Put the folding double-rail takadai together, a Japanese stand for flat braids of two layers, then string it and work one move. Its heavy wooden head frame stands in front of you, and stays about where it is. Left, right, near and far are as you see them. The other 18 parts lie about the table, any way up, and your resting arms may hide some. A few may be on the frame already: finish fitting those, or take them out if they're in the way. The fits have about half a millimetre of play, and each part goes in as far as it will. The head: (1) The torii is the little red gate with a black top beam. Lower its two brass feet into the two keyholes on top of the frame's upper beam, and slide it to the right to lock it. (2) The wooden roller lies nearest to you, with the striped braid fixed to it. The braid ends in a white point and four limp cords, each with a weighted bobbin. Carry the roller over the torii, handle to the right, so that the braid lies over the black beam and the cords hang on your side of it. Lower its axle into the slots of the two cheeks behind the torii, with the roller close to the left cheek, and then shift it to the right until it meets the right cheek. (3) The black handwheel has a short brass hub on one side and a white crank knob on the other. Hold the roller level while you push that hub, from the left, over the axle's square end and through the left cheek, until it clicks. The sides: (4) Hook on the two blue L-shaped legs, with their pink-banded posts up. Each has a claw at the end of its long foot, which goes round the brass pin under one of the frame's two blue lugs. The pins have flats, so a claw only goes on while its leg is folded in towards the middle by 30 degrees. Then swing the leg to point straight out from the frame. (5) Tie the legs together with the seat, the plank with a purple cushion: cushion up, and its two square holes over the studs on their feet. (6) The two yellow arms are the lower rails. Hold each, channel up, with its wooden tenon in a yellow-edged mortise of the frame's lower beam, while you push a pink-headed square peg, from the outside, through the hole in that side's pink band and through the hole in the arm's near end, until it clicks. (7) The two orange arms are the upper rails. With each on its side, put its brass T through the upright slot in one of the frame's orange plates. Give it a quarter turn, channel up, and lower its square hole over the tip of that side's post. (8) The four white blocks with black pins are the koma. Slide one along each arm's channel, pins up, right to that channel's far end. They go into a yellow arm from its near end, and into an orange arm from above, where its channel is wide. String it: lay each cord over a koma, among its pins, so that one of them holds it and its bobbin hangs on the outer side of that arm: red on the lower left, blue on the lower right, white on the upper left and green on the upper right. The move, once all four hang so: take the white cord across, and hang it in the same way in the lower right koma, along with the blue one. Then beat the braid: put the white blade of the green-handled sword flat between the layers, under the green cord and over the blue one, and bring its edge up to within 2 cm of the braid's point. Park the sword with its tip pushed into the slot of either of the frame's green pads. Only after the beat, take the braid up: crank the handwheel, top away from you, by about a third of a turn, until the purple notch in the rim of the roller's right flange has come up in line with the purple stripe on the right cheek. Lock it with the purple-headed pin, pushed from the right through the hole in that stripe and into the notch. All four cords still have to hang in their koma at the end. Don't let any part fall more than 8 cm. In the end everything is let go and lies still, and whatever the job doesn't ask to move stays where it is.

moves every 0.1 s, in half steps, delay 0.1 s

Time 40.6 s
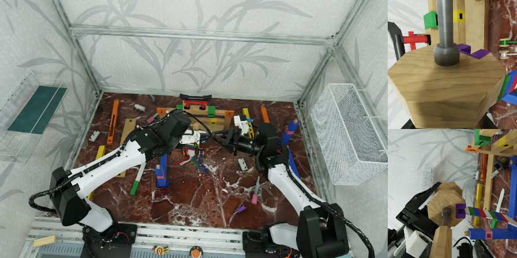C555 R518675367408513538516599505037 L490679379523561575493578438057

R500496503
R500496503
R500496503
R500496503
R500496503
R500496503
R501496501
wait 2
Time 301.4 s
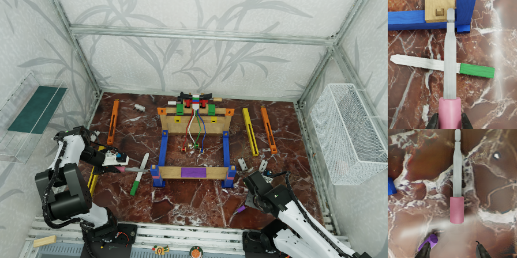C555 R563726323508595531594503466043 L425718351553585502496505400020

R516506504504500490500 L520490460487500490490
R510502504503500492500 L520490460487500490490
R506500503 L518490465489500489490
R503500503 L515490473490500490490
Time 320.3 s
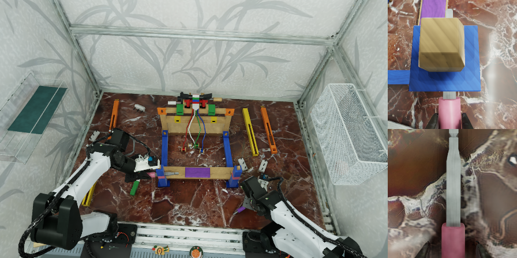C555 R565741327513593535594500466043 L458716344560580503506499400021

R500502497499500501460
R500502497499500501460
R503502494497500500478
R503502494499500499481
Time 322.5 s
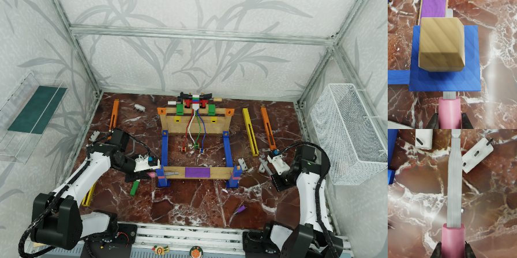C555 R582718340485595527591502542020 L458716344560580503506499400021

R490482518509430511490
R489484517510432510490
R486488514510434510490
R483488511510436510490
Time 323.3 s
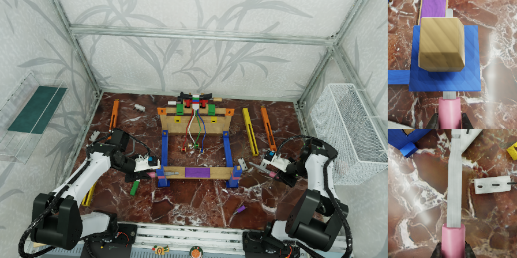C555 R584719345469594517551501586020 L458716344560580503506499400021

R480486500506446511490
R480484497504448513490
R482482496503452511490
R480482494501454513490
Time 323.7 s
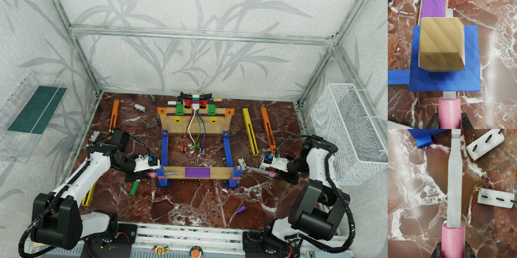C555 R584719346465593511527499596020 L458716344560580503506499400021

R479480493499456513490
R480478492497458511490
R474478489497464511490
R469480486494470511490
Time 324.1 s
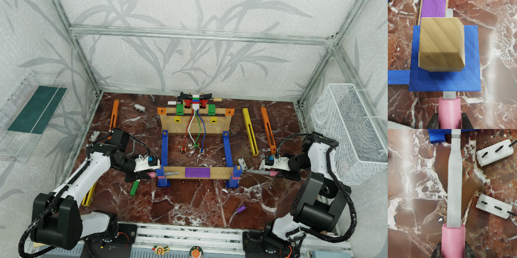C555 R584719347463592507511497599020 L458716344560580503506499400021

R466482483493478510490
R470484485493484510490
R474484486492490509490
R477484486492492509490
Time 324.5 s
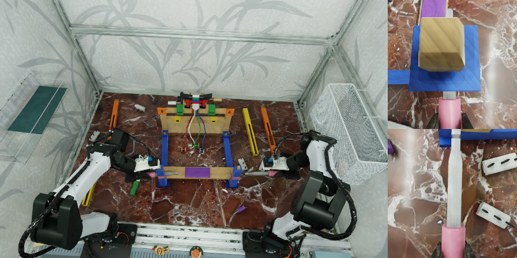C555 R582718347461592504500496600020 L458716344560580503506499400021

R479484487492494509490
R482486487492496509490 L500500500500500500507
R482486487492498509490
R482486487492498509490
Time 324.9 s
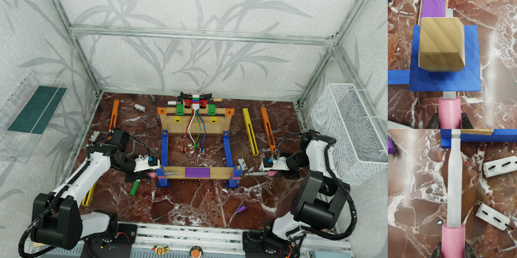C555 R582718347461592504498495600020 L458716344560580503506499400021

R482486487492498509490
R482486487492498509490
R482486487492498509490
R482486487492498509490
R483488489492498509490
R484492490493500507490
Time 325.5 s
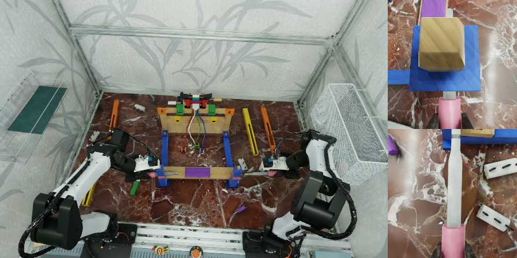C555 R581717346460592502497497600020 L458716344560580503506499400021

R489496492494500506490
R491496494
R493496496
R494498497
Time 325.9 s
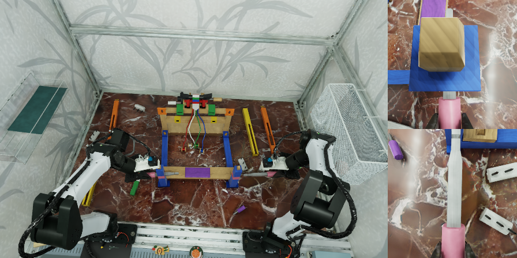C555 R580716346459591500497499600020 L458716344560580503506499400021

R494498497
R494498497
R494498497
R494498497
R494498497
R494498497
R496498499
hold
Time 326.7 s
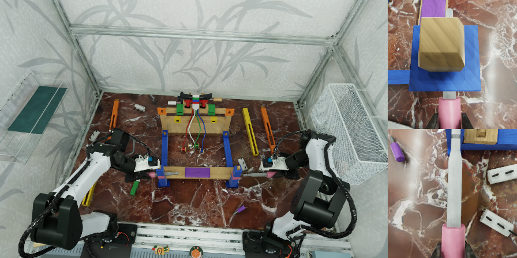C555 R580716345458591500497499600020 L458716344560580503506499400021

hold
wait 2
R494502503500500503506
R486502503501498504500
R480504503501496507500
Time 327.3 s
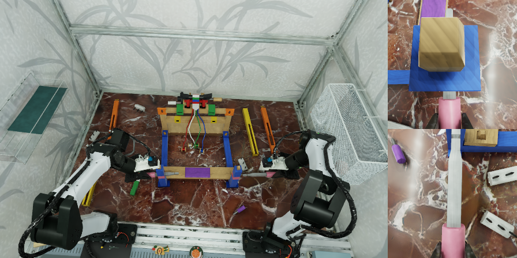C555 R579716345457590499496499600020 L458716344560580503506499400021

R477506503501496507500
R476506502
R476506499
R475508497
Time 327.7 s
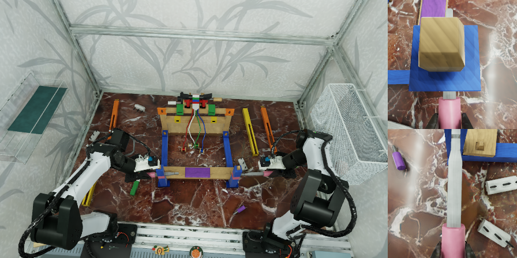C555 R575716346454589498493499600020 L458716344560580503506499400021

R477508497
R479504499
R480502500
R484500499504504499500
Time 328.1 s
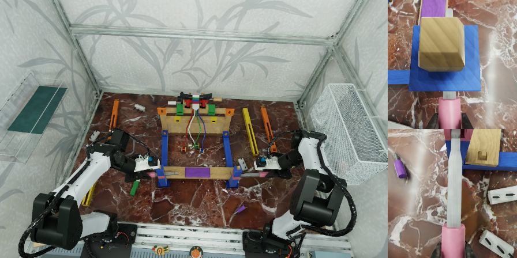C555 R571717346454589496493500600020 L458716344560580503506499400021

R486500500504504499500
R484500499504504499500
R486500500504504499500
R490500499504504499500
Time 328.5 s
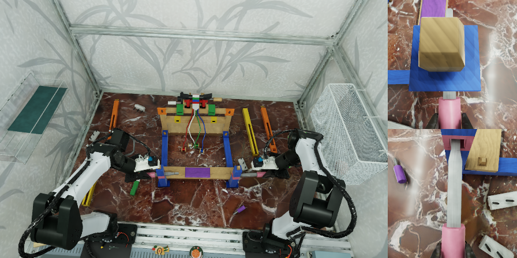C555 R569717345454589496493500600020 L458716344560580503506499400021

R497500500504504499500
R499500501504504499500
R499500501504504499500
R494498500504504499509
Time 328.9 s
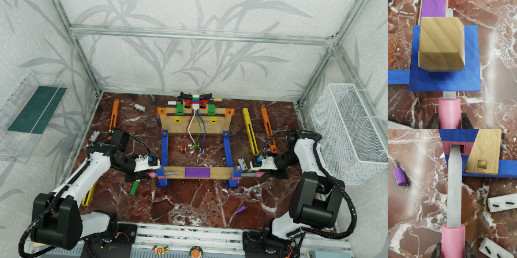C555 R568717345454589496493501600020 L458716344560580503506499400021

R489498500504506499500
R489498500506504500500
R486498500506504500500
R486500500506504500500
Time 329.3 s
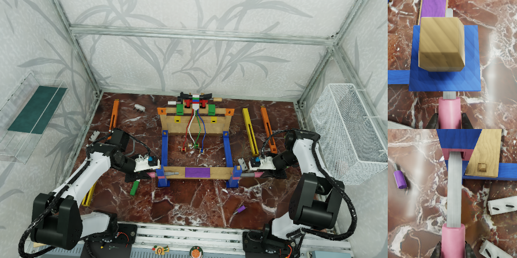C555 R567717345454589496493501600020 L458716344560580503506499400021

R486500500504504499500
R486500500504504499500
R484500499
R487500499
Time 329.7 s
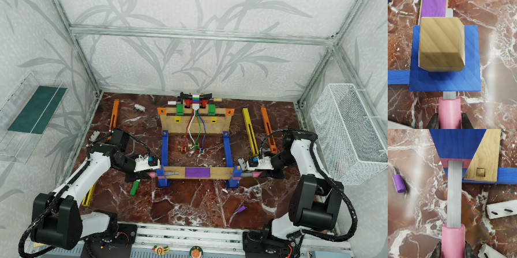C555 R565717345454589497493500600020 L458716344560580503506499400021

R484500499
R484500499
R484500499
R490500499
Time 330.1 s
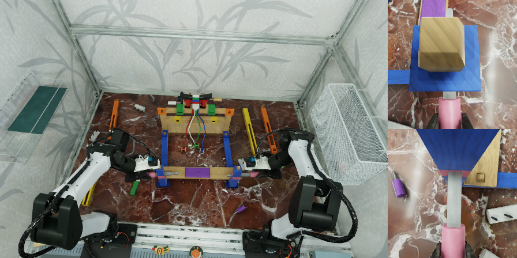C555 R562716345454589497493500600020 L458716344560580503506499400021

R496500499
hold
hold
R500500500504504501514
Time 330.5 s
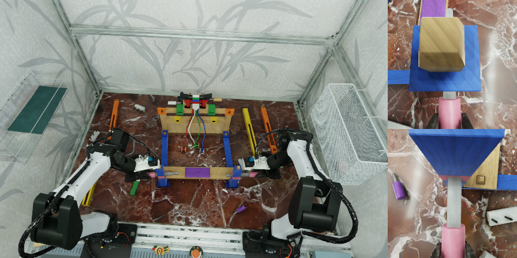C555 R562716345454589497494501600020 L458716344560580503506499400021

R500500500504504501509
hold
hold
R503502503
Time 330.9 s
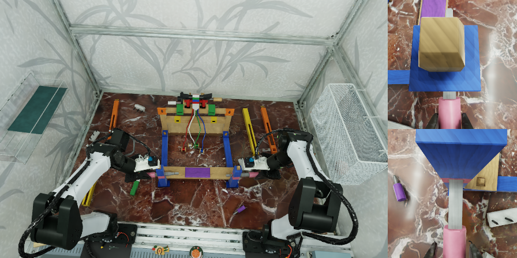C555 R561716345453588497494500600030 L458716344560580503506499400021

R503502503
R501502504
R501502504503502506500
R501502504501502513500
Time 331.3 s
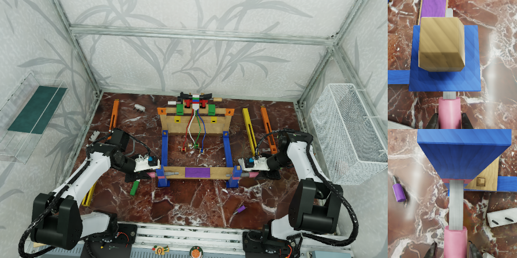C555 R561716345453588498495500600030 L458716344560580503506499400021

R500502503500502520500
R500504503499500524500
R496508499497498525500
R493506496496496527500
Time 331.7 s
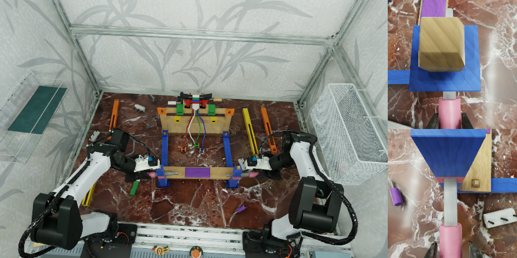C555 R562716346445583500498498600030 L458716344560580503506499400021

R491504494496498527500
R490504493494498528500
R493502493496498521500
R493502490494496514500
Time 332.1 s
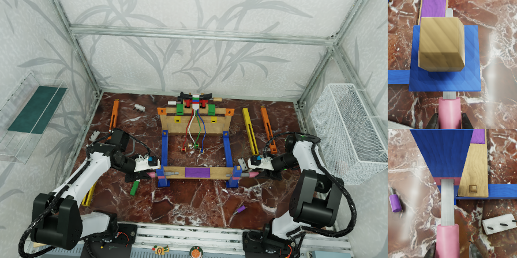C555 R561717346436577500498498600030 L458716344560580503506499400021

R494502492496496507495
R496502490494496506495
R497504492494498506495
R497504492494498506495
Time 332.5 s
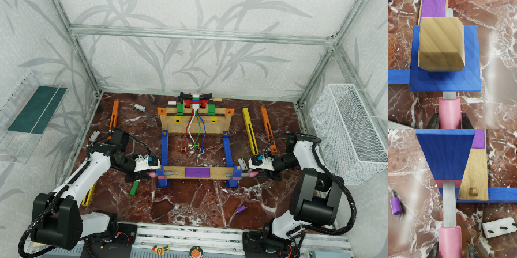C555 R561716346435576500497498600024 L458716344560580503506499400021

R499504493496498504495
R497504494496498504495
R499504496496500504495
R499504496496500504495
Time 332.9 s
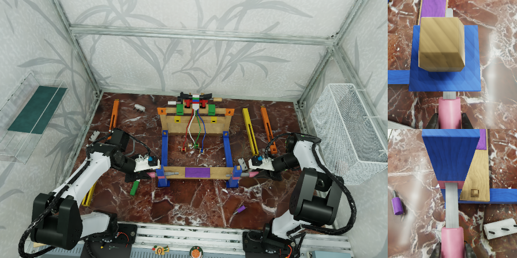C555 R561716346434575499497498600021 L458716344560580503506499400021

R499504496496500504495
R500504497496500504508
R500504497
R500504497
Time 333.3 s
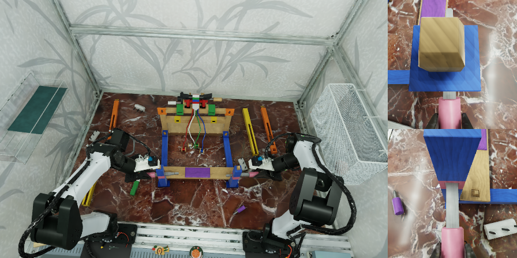C555 R561716345434575499497498600020 L458716344560580503506499400021

R500504497
R500504497
R499504499
R499504499
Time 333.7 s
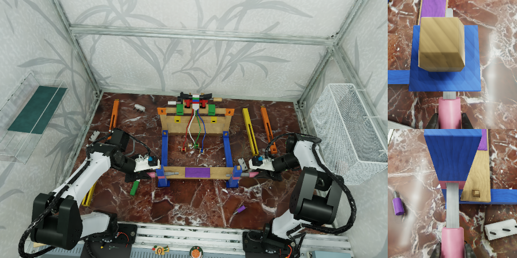C555 R561716345433574499497499600020 L458716344560580503506499400021

hold
hold
hold
hold
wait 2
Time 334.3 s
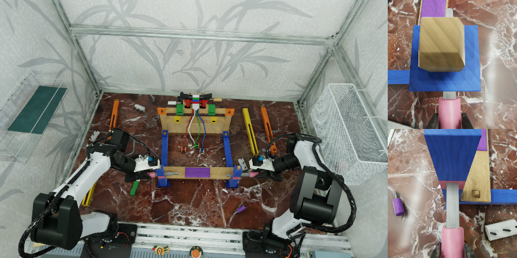C555 R561717345433574499497499600020 L458716344560580503506499400021

hold
R496500499499502496500
R490498499501504493500
R484498499501504493500
R479500499501504493500
R479500499
R500500500500500500500
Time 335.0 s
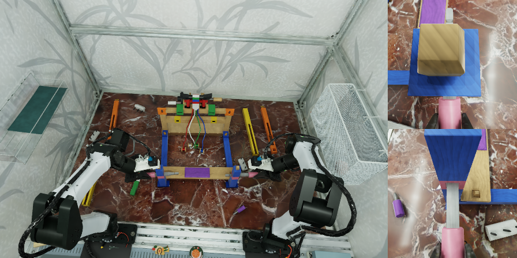C555 R560716345435576500498499600020 L458716344559580503506499400021

R500500500
hold
hold
R497498500
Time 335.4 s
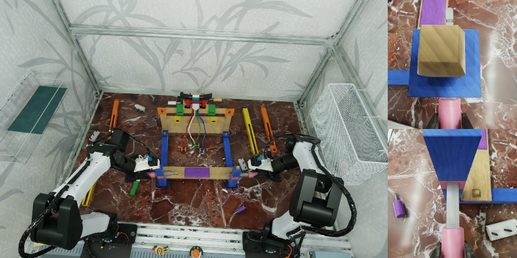C555 R560716345434575499499500600020 L457716344559580503506499400021

R497498500
R501496501503500497500
R506494500503500494500
R508494500503500492500
R514492500504502490500
R514492500504502490500
R511492500504502490500
R511492500504500490500
R511492500504500490500
R511492500504500490500
R511492500504500490500
R511492500504500490500
R511492500504500490500
R511492500504500490500
R511492500504500490500
R510494501504500490500
R507496501503500494500
R504498501
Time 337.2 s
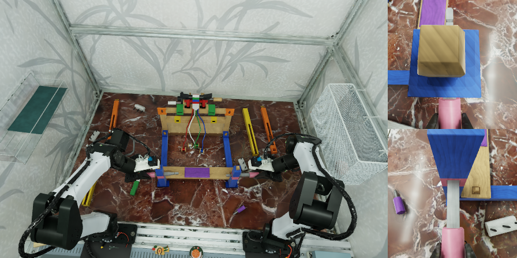C555 R561716345437578501499498600020 L457716344559580503506499400021

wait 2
R496500501
R490502501500500497500
R484502501
R480502503
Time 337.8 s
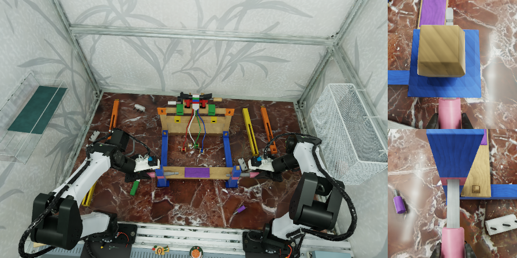C555 R561715345438578500499499600020 L457716344559580503506499400021

R483502503
R482504501
R479504502
R477504503
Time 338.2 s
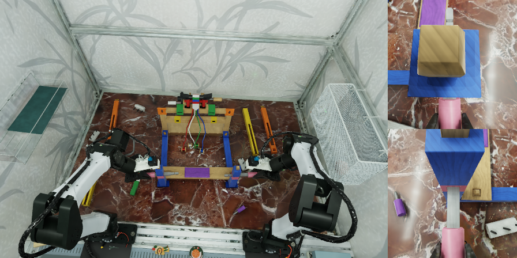C555 R559715345439579500499499600020 L457716344559580503506499400021

R477504503
R475506503
R475506503
R475504503
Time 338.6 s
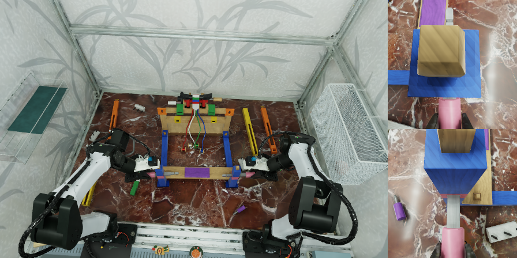C555 R556715344440580500499499600020 L457716344559580503506499400021

R475504503
R476504504504500504500
R475504503504500504500
R473504504503500506500
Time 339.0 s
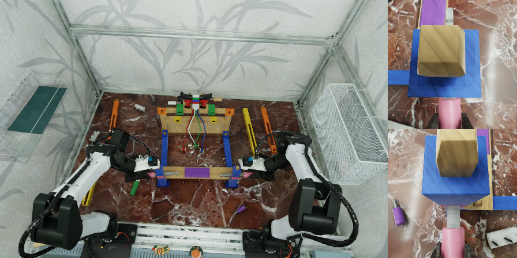C555 R554715344440580500499499600020 L457716344559580503506499400021

R475504503503500506500
R473504504503500506500
R473504504503500506500
R475504503503500506500
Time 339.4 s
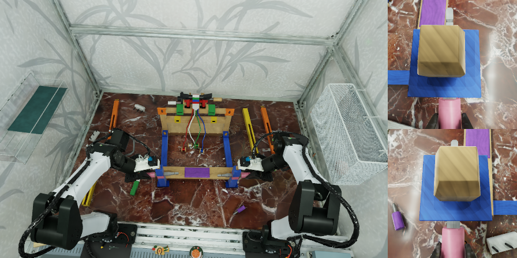C555 R552715344440580500498499600020 L457716344559580503506499400021

R475502503503500506500
R473502504504500507500
R473502504504500507500
R479502504504500507500
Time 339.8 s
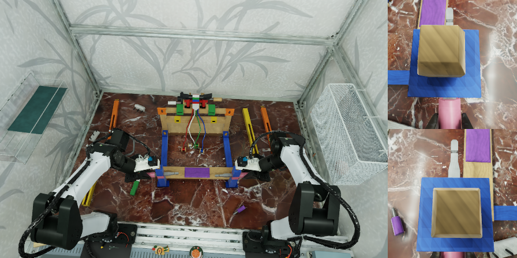C555 R549715344441580500498499600020 L457716344559580503506499400021

R482502504503500506500
R482504504503500506500
R482504504504500507500
R483504506504498507500
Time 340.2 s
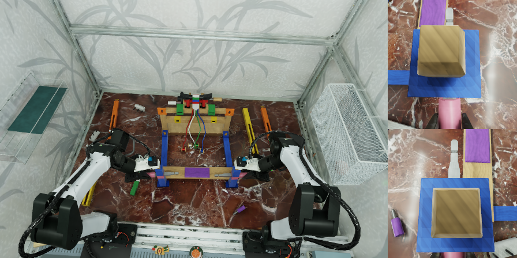C555 R549715344441581500499499600020 L457716344559580503506499400021

R484504504504498507500
R483504506503498508500
R483504506503498508500
R483504506503498508500
R483504506503498508500
R483504506503498508500
R484504504501498507500
R500500500500500500500
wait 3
L499496496500500500509
L496494493
L496494493
